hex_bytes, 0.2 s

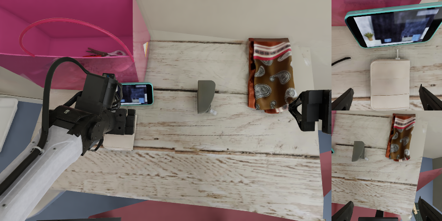R 278 390 163, -3 88 47, 100 1 5, 92. L -146 616 221, 3 92 39, 100 0 -7, 92. Camera 701, 0 93 37, 100 0 0

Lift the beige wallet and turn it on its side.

8008008008008008000007DC81D842800800800000
